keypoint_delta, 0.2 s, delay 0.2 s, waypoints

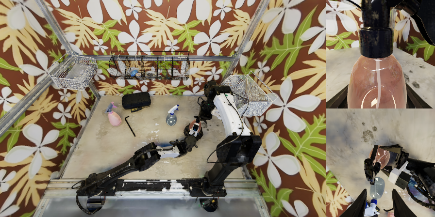R 244 581 401, -2 99 13, -27 12 -95, 42. L 245 744 423, 44 2 90, 90 2 -44, 83. Camera 797, 0 78 62, 100 -1 0

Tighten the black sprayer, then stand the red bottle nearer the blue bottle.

R501476434499493520507503510 L486478555503501488529501492
